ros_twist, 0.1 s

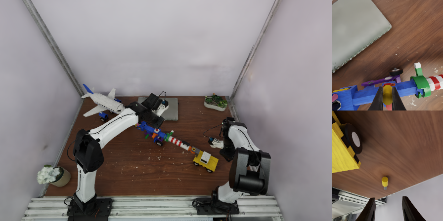R 219 -403 83, -15 -27 -95, 78 -62 5, 39. L 392 -22 165, 38 -32 -87, -65 -76 0, 14. Camera -120 -53 896, 63 -1 -78, -1 -100 1

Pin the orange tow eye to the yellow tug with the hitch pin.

right_twist: {linear: {x: -0.019, y: -0.023, z: -0.029}, angular: {x: -0.01, y: 0.10, z: -0.05}}
right_gripper: {position: 0.038}
left_twist: {linear: {x: 0.000, y: 0.000, z: 0.000}, angular: {x: 0.00, y: 0.00, z: 0.00}}
left_gripper: {position: 0.013}
